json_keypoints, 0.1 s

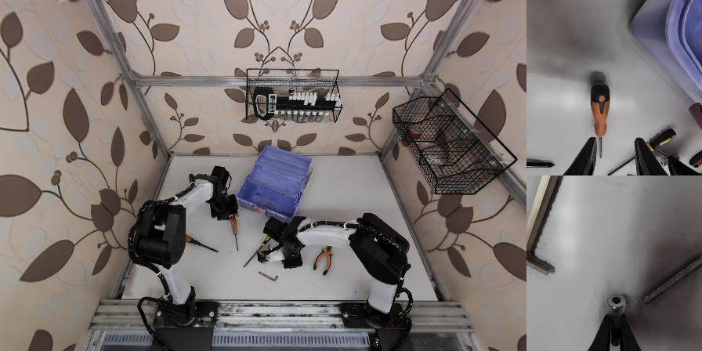R 178 -40 13, 0 2 -100, 99 14 0, 8. L 333 178 76, 6 -29 -96, 24 -93 29, 34. Camera -127 45 885, 64 1 -77, 1 -100 -1
{"right": {"points": [178.2, -41.6, 133.1, 164.0, -41.7, 13.1, 191.9, -37.8, 13.1]}, "left": {"points": [325.8, 211.9, 190.9, 339.9, 152.4, 84.1, 326.9, 202.6, 68.2]}}

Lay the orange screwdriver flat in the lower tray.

{"right": {"points": [176.4, -42.9, 146.6, 165.3, -46.0, 26.7, 185.8, -43.4, 26.6]}, "left": {"points": [325.6, 212.0, 190.8, 339.9, 152.1, 84.2, 326.9, 203.0, 68.1]}}
